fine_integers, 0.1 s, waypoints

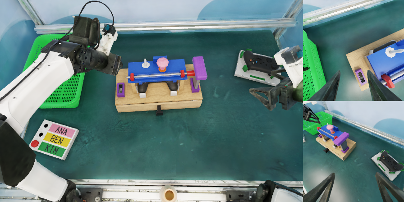R 306 -292 241, 64 51 -58, 62 -79 0, 91. L 437 180 178, 55 -20 -81, -35 -94 0, 59. Camera 2 6 708, 47 5 -88, 2 -100 -5
30646,-29245,24139,-24091,-8361,-12484,9060,43693,17965,17806,28442,-5157,9163,5935

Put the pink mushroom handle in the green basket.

30604,-29187,24102,-23999,-8412,-12444,9060,41661,11277,21779,27259,-7290,9539,5894
